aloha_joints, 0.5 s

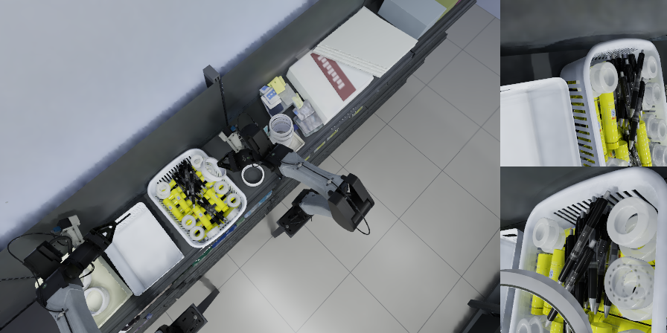R joints 5 68 39 -13 -37 30, 310 -184 164, 54 65 -54, 11 -69 -72, 9. L joints 4 93 73 -43 48 -7, 377 212 195, 36 -71 -60, -17 -68 71, 44. Camera 23 -47 1083, 22 -21 -95, -68 -73 0
[0.071, 1.622, 1.272, -0.748, 0.832, -0.129, 0.48, 0.081, 1.182, 0.682, -0.234, -0.640, 0.521, 0.10]

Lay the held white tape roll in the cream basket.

[-0.159, 1.476, 0.925, 0.147, 0.997, -1.118, 0.57, 0.344, 1.492, 0.555, 0.690, -0.687, 1.324, 0.00]
